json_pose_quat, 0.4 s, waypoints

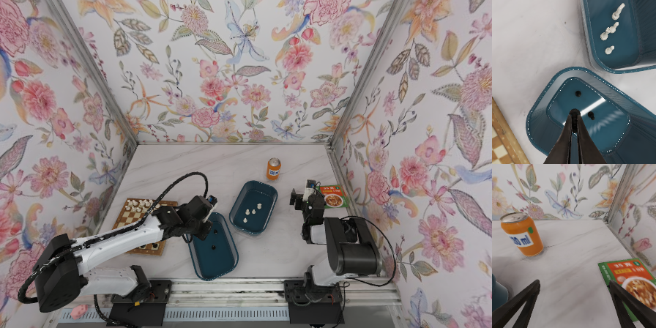R 369 -328 89, 94 -10 -34, -9 -99 3, 95. L 206 86 101, 35 -26 -90, -54 -84 3, 9. Camera -120 -60 882, 63 -1 -77, 0 -100 1
{"right": {"position": [0.369, -0.328, 0.089], "rotation": [0.041, 0.818, -0.029, 0.573], "gripper": 0.095}, "left": {"position": [0.206, 0.086, 0.101], "rotation": [0.077, 0.937, -0.270, 0.207], "gripper": 0.009}}

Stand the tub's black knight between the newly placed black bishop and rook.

{"right": {"position": [0.369, -0.328, 0.090]}, "left": {"position": [0.184, 0.255, 0.160], "rotation": [0.020, 0.939, -0.222, 0.262], "gripper": 0.005}}
